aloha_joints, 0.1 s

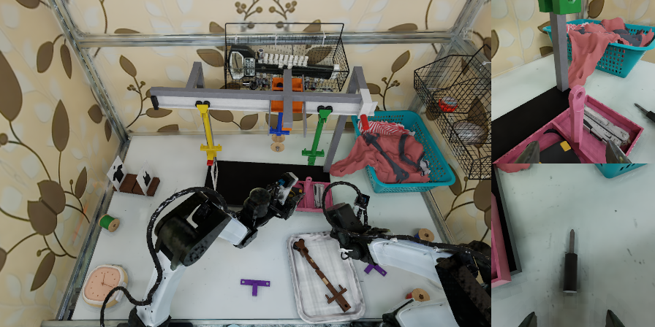R joints 27 81 29 -7 35 43, 299 -260 48, 64 -31 -71, -44 -90 0, 51. L joints -43 125 57 58 6 2, 393 -95 107, 63 -76 -16, -77 -64 -1, 51. Camera -115 49 881, 62 2 -78, 0 -100 -2
[-0.753, 2.180, 0.994, 1.011, 0.111, 0.027, 0.54, 0.476, 1.414, 0.501, -0.121, 0.616, 0.754, 0.55]

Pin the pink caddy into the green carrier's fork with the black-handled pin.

[-0.755, 2.217, 1.033, 1.009, 0.102, 0.026, 0.53, 0.451, 1.478, 0.509, -0.068, 0.596, 0.734, 0.53]
